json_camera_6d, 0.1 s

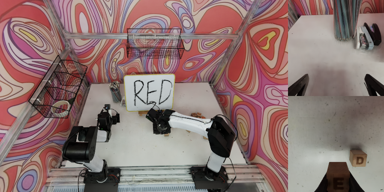R 106 228 860, 1 46 89, 100 -3 0, 29. L -243 129 955, -8 -39 92, 100 -2 8, 94. Camera 882, 0 -64 -77
{"right": {"position": [0.106, 0.228, 0.860], "rotation": [-0.031, -0.886, 0.462, 0.999, -0.033, 0.003], "gripper": 0.029}, "left": {"position": [-0.243, 0.129, 0.955], "rotation": [0.015, -0.921, -0.390, 0.996, -0.019, 0.082], "gripper": 0.094}}

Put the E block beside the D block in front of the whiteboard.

{"right": {"position": [0.103, 0.228, 0.872], "rotation": [-0.012, -0.903, 0.429, 1.000, -0.015, -0.004], "gripper": 0.015}, "left": {"position": [-0.243, 0.129, 0.955], "rotation": [0.015, -0.920, -0.391, 0.996, -0.019, 0.081], "gripper": 0.094}}
